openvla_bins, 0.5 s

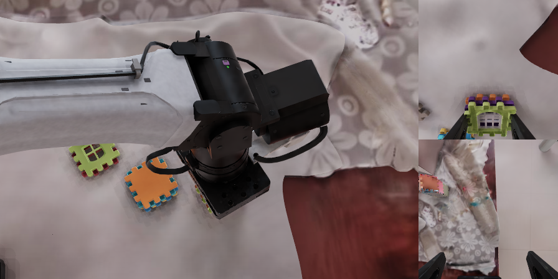R 439 -279 495, 0 -10 99, 99 -14 -2, 95. L 16 52 715, 5 36 93, 51 80 -33, 50. Camera 711, -9 -35 -93

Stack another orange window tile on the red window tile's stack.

128 128 128 128 128 128 255 128 126 124 128 125 127 175
